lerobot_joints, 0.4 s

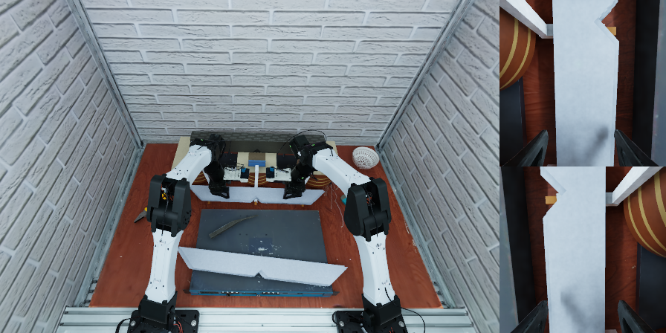R joints 21 132 115 -64 -18 -65, 434 -83 73, 3 34 -94, 100 -5 1, 67. L joints -14 133 115 -69 18 78, 439 142 67, -2 -32 -95, -100 4 0, 66. Camera -118 64 890, 63 -1 -78, 0 -100 1
{"right_j1.pos": 21.2, "right_j2.pos": 132.0, "right_j3.pos": 115.2, "right_j4.pos": -64.5, "right_j5.pos": -17.6, "right_j6.pos": -65.3, "right_grip.pos": 73, "left_j1.pos": -13.9, "left_j2.pos": 132.9, "left_j3.pos": 115.3, "left_j4.pos": -69.0, "left_j5.pos": 18.1, "left_j6.pos": 77.9, "left_grip.pos": 72}

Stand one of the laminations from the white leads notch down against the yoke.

{"right_j1.pos": 21.4, "right_j2.pos": 132.4, "right_j3.pos": 115.1, "right_j4.pos": -64.8, "right_j5.pos": -17.4, "right_j6.pos": -65.5, "right_grip.pos": 71, "left_j1.pos": -13.9, "left_j2.pos": 132.9, "left_j3.pos": 115.4, "left_j4.pos": -69.0, "left_j5.pos": 18.1, "left_j6.pos": 77.9, "left_grip.pos": 72}
